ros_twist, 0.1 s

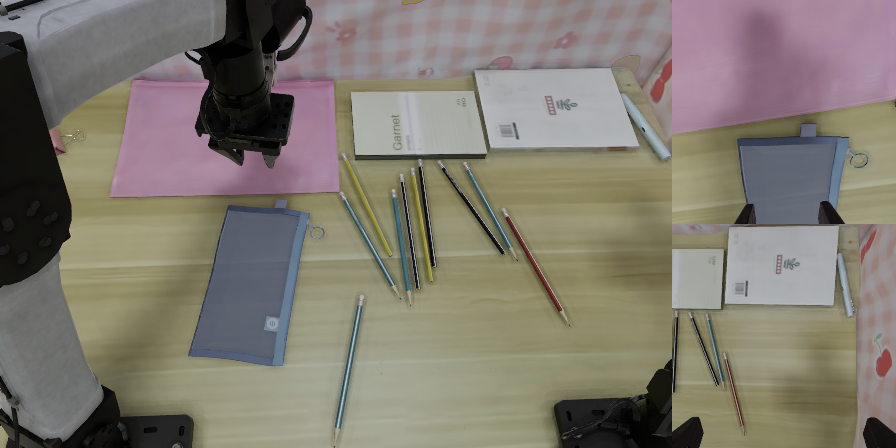R 279 -354 301, 46 2 -89, 1 -100 -2, 95. L 331 141 109, 5 1 -100, -15 -99 -2, 38. Camera -52 59 596, 50 -3 -87, -4 -100 1

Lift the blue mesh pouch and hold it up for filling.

right_twist: {linear: {x: 0.000, y: 0.000, z: 0.000}, angular: {x: 0.00, y: 0.00, z: 0.00}}
right_gripper: {position: 0.095}
left_twist: {linear: {x: 0.008, y: -0.022, z: -0.078}, angular: {x: 0.01, y: -0.01, z: 0.02}}
left_gripper: {position: 0.036}
